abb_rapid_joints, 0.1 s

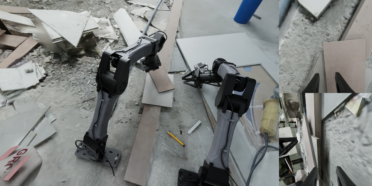R joints -2 147 121 -60 -61 -1, 507 -102 40, 8 88 -47, 5 -47 -88, 35. L joints -16 127 113 -57 -7 -47, 495 105 83, 33 3 -94, 49 -86 14, 29. Camera -128 -5 709, 57 16 -80, 27 -96 -1
T_ROB_R: MoveAbsJ [-2.2,147.1,121.3,-59.6,-61.3,-1.2], vmax, fine, tool0;
T_ROB_R: g_MoveTo 34.7;
T_ROB_L: MoveAbsJ [-16.3,127.2,113.4,-57.3,-6.5,-46.9], vmax, fine, tool0;
T_ROB_L: g_MoveTo 29.1;

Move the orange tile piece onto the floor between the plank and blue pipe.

T_ROB_R: MoveAbsJ [-1.8,148.4,122.5,-60.8,-64.4,-2.0], vmax, fine, tool0;
T_ROB_R: g_MoveTo 34.4;
T_ROB_L: MoveAbsJ [-16.6,128.7,115.7,-57.6,-7.8,-47.3], vmax, fine, tool0;
T_ROB_L: g_MoveTo 29.4;
